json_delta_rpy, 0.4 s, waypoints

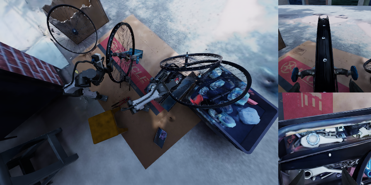R 211 -401 245, 37 16 -91, 77 -61 21, 51. L 268 -9 496, 98 -10 -15, -11 -99 -2, 69. Camera 2 -359 1003, 16 15 -98, 23 -97 -11

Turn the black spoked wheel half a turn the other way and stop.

{"right": {"position": {"x": -0.2, "y": 0.0, "z": -0.2}}, "left": {"position": {"x": 1.4, "y": -0.4, "z": 1.2}, "rotation": {"roll": -0.3, "pitch": -0.2, "yaw": 0.0}, "grip": 0.77}}
